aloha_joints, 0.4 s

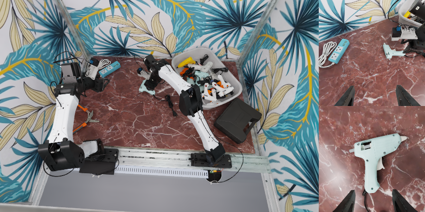R joints 38 147 142 -68 -5 -22, 431 55 78, 16 26 -95, 87 -49 1, 54. L joints 11 64 62 -40 29 23, 326 282 273, 73 -36 -59, -44 -90 1, 57. Camera -188 -31 951, 48 2 -88, 5 -100 0
[0.194, 1.109, 1.088, -0.702, 0.514, 0.402, 0.62, 0.669, 2.563, 2.479, -1.186, -0.088, -0.383, 0.58]

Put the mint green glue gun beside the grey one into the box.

[0.194, 1.109, 1.088, -0.702, 0.514, 0.402, 0.63, 0.677, 2.687, 2.509, -1.144, -0.077, -0.341, 0.60]
